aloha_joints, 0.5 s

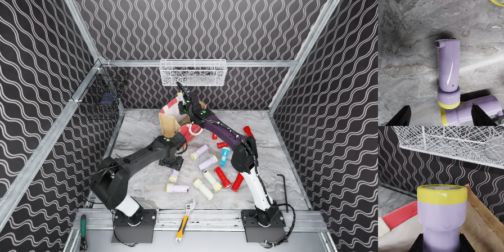R joints 40 136 132 -18 18 6, 554 84 266, 87 33 -37, 36 -93 1, 37. L joints -37 89 63 -59 -2 -19, 232 138 101, 9 -2 -100, -31 -95 -1, 70. Camera -130 48 891, 63 0 -78, 1 -100 0
[-0.647, 1.561, 1.106, -1.024, -0.036, -0.334, 0.75, 0.692, 2.371, 2.300, -0.316, 0.308, 0.106, 0.40]

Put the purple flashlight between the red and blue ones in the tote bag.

[-0.651, 1.637, 0.982, -0.832, -0.038, -0.329, 0.74, 0.693, 2.372, 2.311, -0.334, 0.306, 0.111, 0.64]
